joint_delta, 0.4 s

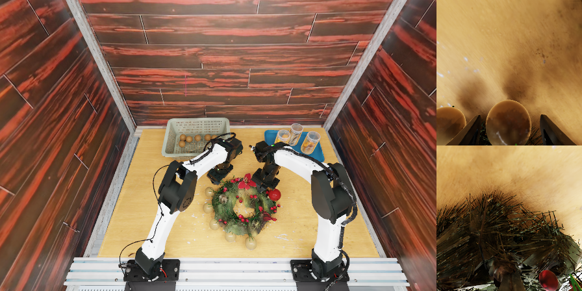R joints 25 113 85 -67 -13 63, 296 -123 67, -18 16 -97, -61 -79 -2, 0. L joints -38 132 112 -71 -11 -89, 372 64 55, 10 15 -98, 78 -62 -2, 66. Camera -126 55 892, 64 1 -77, 0 -100 -1

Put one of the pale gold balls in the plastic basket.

R500527470542519498501 L499488468523510493501
